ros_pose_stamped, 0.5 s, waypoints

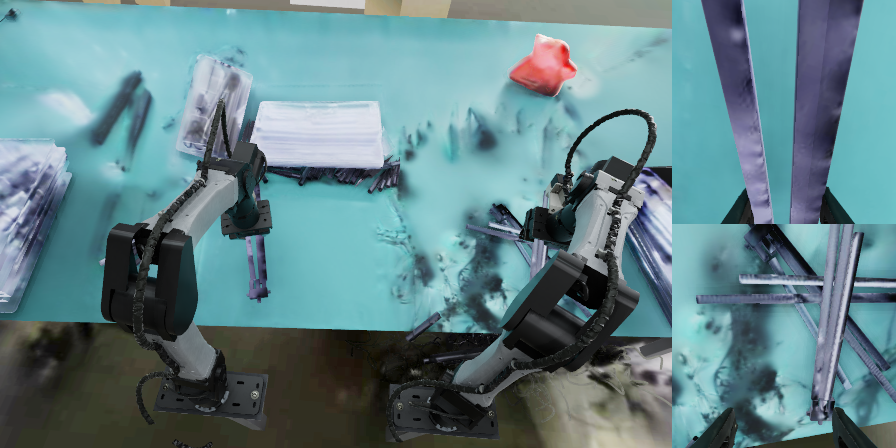R 329 -417 153, 27 -2 -96, -17 -98 -3, 62. L 320 192 97, 11 -2 -99, 25 -97 4, 42. Camera -111 -3 869, 52 2 -85, 7 -100 3
right_pose: {position: {x: 0.3287, y: -0.4167, z: 0.1530}, orientation: {x: -0.987, y: 0.088, z: -0.136, w: 0.001}}
right_gripper: {position: 0.0623}
left_pose: {position: {x: 0.3202, y: 0.1916, z: 0.0972}, orientation: {x: 0.990, y: 0.126, z: 0.055, w: 0.016}}
left_gripper: {position: 0.0418}

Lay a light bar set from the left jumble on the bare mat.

right_pose: {position: {x: 0.3481, y: -0.4713, z: 0.0940}, orientation: {x: -0.989, y: 0.110, z: -0.099, w: 0.007}}
right_gripper: {position: 0.0610}
left_pose: {position: {x: 0.3141, y: 0.0861, z: 0.0713}, orientation: {x: 0.998, y: 0.049, z: 0.023, w: 0.028}}
left_gripper: {position: 0.0000}
